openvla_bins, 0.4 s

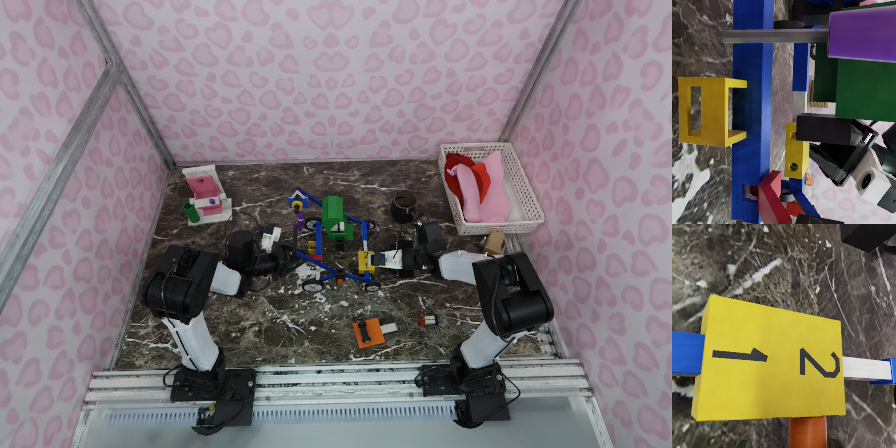R 132 102 1059, -66 8 75, -2 -100 9, 36. L -93 93 1032, 89 -14 44, 29 -59 -75, 27. Camera 986, 0 -55 -83

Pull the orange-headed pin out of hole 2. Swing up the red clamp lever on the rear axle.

125 129 132 129 129 128 96 132 127 130 128 128 128 72
